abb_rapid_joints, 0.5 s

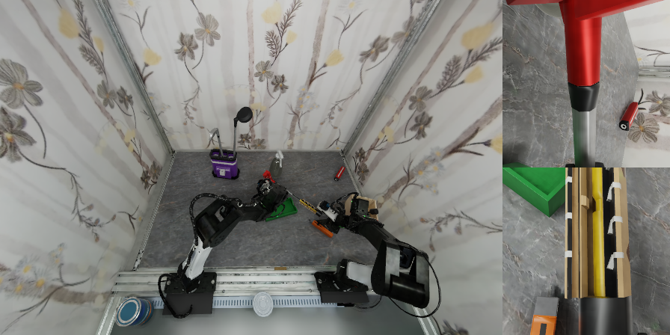R joints -18 71 27 -20 -37 -65, 260 -282 59, 50 48 -73, 79 -59 15, 53. L joints -51 120 70 24 -15 -88, 391 -105 97, 74 -51 -44, 25 -40 88, 10. Camera -112 73 897, 63 -2 -78, -1 -100 1
T_ROB_R: MoveAbsJ [-18.0,71.1,27.4,-20.4,-37.4,-65.4], vmax, fine, tool0;
T_ROB_R: g_MoveTo 53.5;
T_ROB_L: MoveAbsJ [-51.1,120.1,69.5,24.3,-15.0,-88.1], vmax, fine, tool0;
T_ROB_L: g_MoveTo 10.2;

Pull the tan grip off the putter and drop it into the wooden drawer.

T_ROB_R: MoveAbsJ [-14.9,74.5,26.7,-10.6,-38.3,-61.5], vmax, fine, tool0;
T_ROB_R: g_MoveTo 54.2;
T_ROB_L: g_MoveTo 0.0;
